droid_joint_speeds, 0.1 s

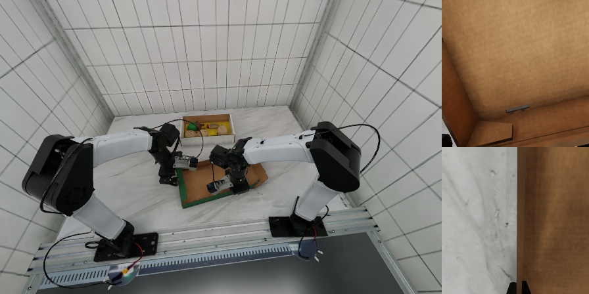R joints 59 92 55 -54 1 -47, 156 -99 33, 1 -2 -100, 98 19 0, 2. L joints -28 92 58 -50 9 68, 246 140 53, 2 -19 -98, -99 12 -5, 92. Camera -164 -1 675, 66 -7 -75, -11 -99 0

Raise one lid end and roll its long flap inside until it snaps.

[0.00, 0.00, 0.00, 0.00, 0.00, 0.02, 1.00, -0.15, -0.30, -0.36, 0.48, -0.30, -0.26, 0.00]
